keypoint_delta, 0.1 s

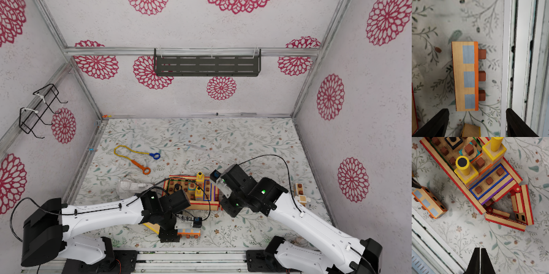R 64 717 293, -32 90 30, 68 0 73, 3. L -116 825 221, 24 97 -6, -4 -5 -100, 67. Camera 890, -1 77 63, 100 1 0

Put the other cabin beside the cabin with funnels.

R500500500503500504497500497 L512500501508502507506495516
